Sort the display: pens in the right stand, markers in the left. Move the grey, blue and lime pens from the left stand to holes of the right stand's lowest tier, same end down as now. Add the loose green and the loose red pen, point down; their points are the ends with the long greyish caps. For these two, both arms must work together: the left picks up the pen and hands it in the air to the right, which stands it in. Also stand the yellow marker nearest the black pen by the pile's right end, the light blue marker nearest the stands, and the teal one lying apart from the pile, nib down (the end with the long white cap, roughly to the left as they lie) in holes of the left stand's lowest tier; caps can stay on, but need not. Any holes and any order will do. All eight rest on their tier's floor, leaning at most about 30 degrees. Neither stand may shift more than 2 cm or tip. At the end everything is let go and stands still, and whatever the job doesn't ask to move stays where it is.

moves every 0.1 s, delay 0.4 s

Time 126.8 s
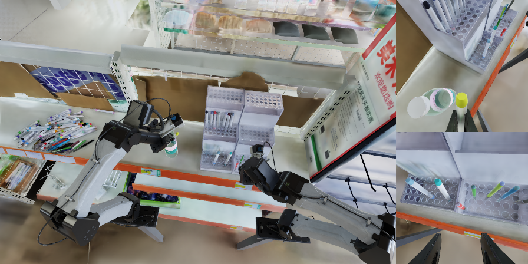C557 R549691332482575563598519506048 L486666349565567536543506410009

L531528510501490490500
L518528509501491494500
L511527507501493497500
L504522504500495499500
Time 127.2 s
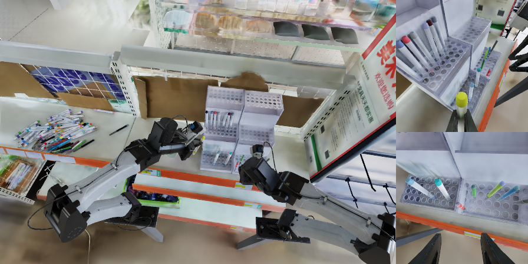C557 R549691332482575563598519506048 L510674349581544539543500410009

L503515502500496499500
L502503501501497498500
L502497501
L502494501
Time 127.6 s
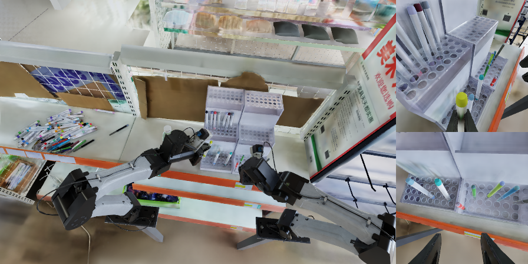C557 R549691332482575563598519506048 L515685351580541544549498413009

L503493501
L503493501
L503493500
L502494500
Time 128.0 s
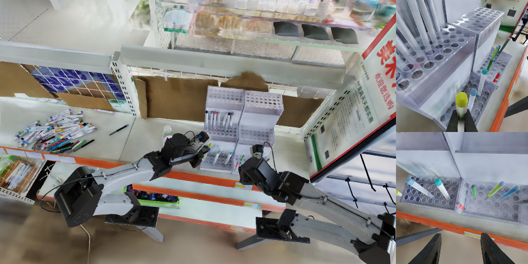C557 R549691332482575563598519506048 L514688351579541545550498414009

L502495501
L501495501
L501496501
L501496500
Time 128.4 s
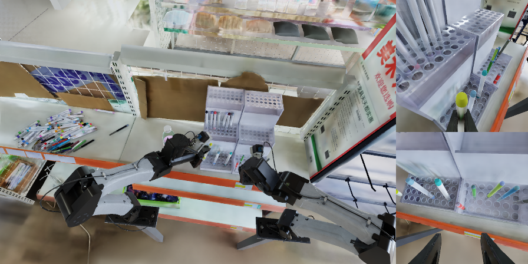C557 R549691332482575563598519506048 L515687351579541546551498414009

L501496500
L501497500
L501496501
L501497501
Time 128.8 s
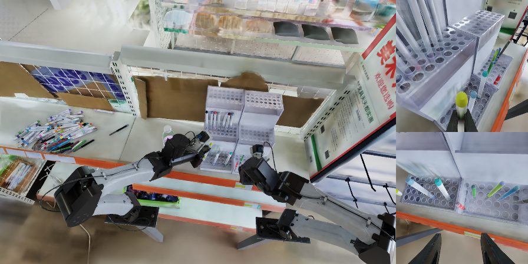C557 R549691332482575563598519506048 L515687351579540546551498414009

L501497501
L501497501
L501497500
L501497500
L501497501
L501500500
L501504499
L500508498
L498514497
L496517497498500503500
L495519497497500504500
L495520496497500504500
L495520496497500504500
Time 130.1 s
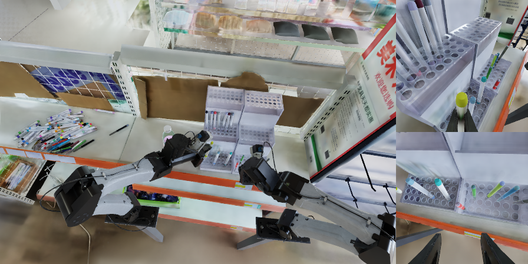C557 R549691332482575563598519506048 L516684351581536547551499414009

L495520496497500504500
L496520496497500504500
L497515498497500503500
L498509499
L499504499
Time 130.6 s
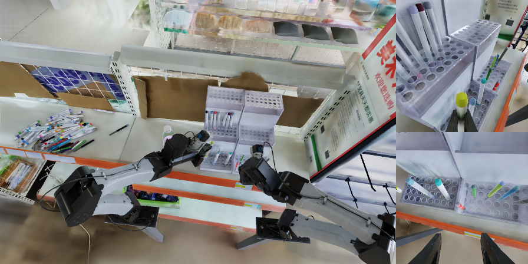C557 R549691332482575563598519506048 L516685351581536547551499414009

L499503499
hold
hold
hold
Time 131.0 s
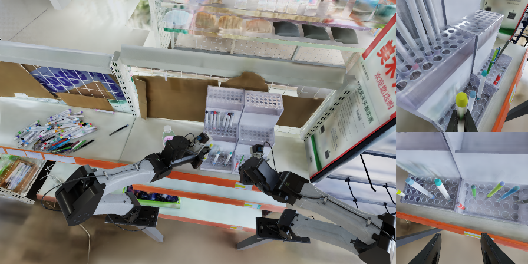C557 R549691332482575563598519506048 L515688350580539546551498414009

hold
L499503500
L498507499
L497510499
L497511499
L497512499
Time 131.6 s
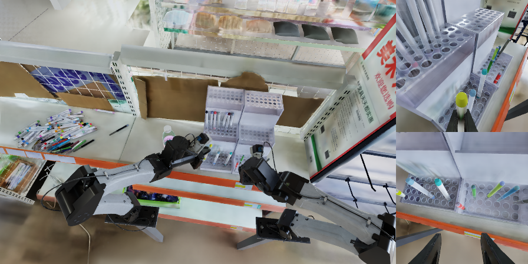C557 R549691332482575563598519506048 L515689350580539546551498414009

L497512499
L497511499
L497510499501500499500
L498508500502500498500
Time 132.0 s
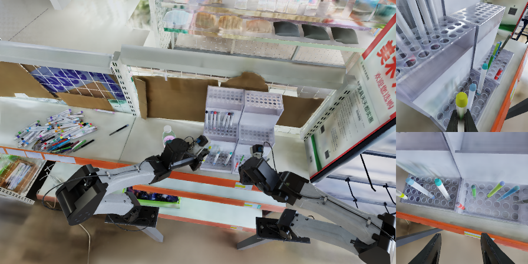C557 R549691332482575563598519506048 L514693350580539546551498414009

L498508500502500497500
L498507501502500497500
L498506500502500497500
L499504499
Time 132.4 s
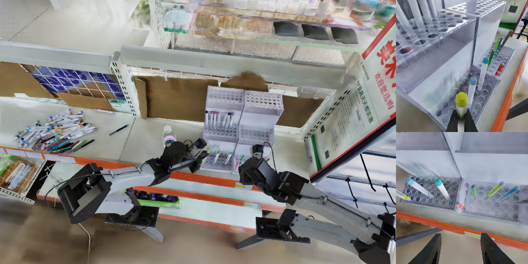C557 R549691332482575563598519506048 L513696349580538546551498414009

L500502500
hold
hold
L500498501
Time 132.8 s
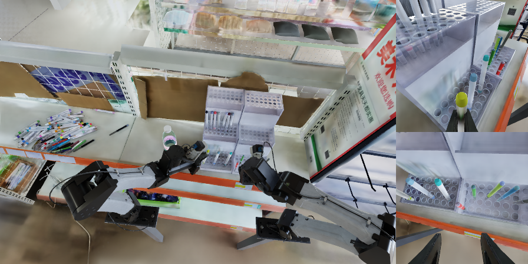C557 R549691332482575563598519506048 L513698349581533547551499414009

hold
hold
hold
L498506498501500497500
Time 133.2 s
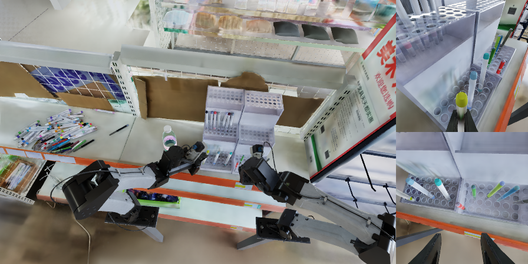C557 R549691332482575563598519506048 L513698349581533547551499414009

L497513497502500495500
L495520496501500496500
L495523496500500498500
L496516496499500500518
L497510498498500501518
L499503500499500500510
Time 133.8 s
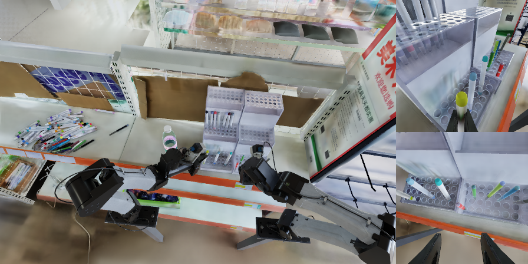C557 R549691332482575563598519506048 L513699348583526549551499414009

hold
L499502500
L499502500
L494499497
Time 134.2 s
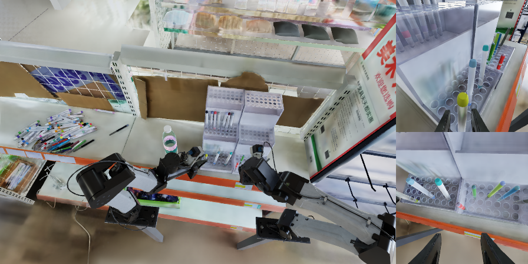C557 R549691332482575563598519506048 L512703347584525549551498414026

L488496493
L478486487
L471475483
L465466481504501497514
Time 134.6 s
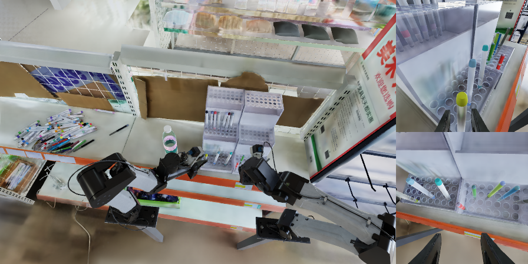C557 R549691332482575563598519506048 L511704347584526548551498414026

L463462480505501497514
L466461481506502496515
L471462482507503496509
L481469487506504497507
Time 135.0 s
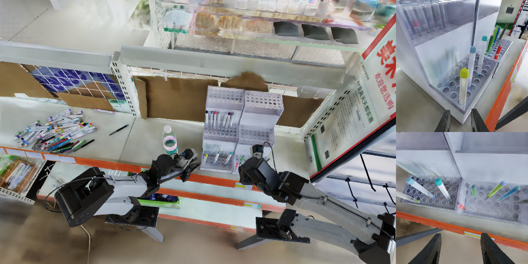C557 R549691332482575563598519506048 L502702343582530549552496415029

L490470491507505497500
L499471495508505497500
L502476496507504498500
L503480497506503499500
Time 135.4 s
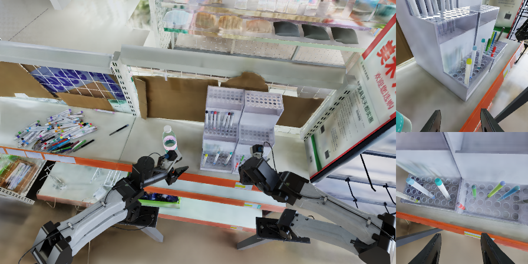C557 R549691332482575563598519506048 L488695337581530550554494416049

L502481499506502499500
L502480500506502498500
L502480500506502498500
L501484500505501499500
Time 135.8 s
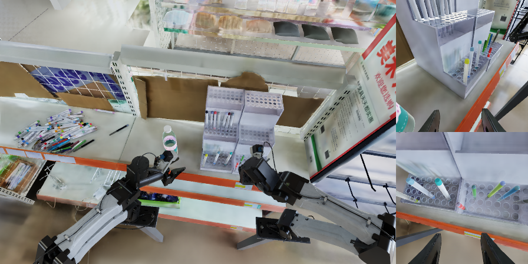C557 R549691332482575563598519506048 L487693336583529549552494415050

L500491500503501500500
L500497500
hold
hold
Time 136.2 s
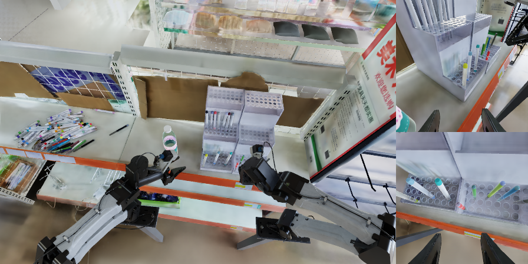C557 R549691332482575563598519506048 L487689336584525548551497414050

hold
hold
hold
hold
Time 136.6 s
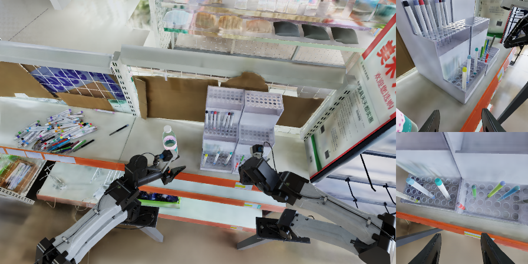C557 R549691332482575563598519506048 L487688336584525548550498413050

hold
hold
hold
hold
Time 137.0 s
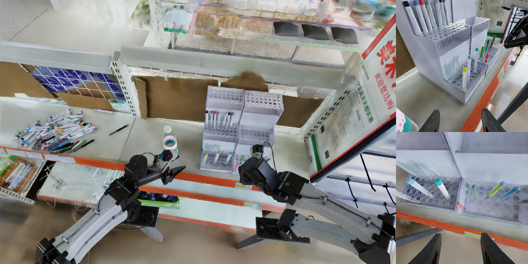C557 R549691332482575563598519506048 L487688336584525548550498414050

hold
hold
hold
hold
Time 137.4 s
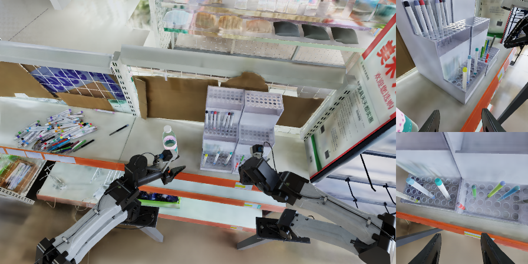C557 R549691332482575563598519506048 L487688336584525548550498414050

done
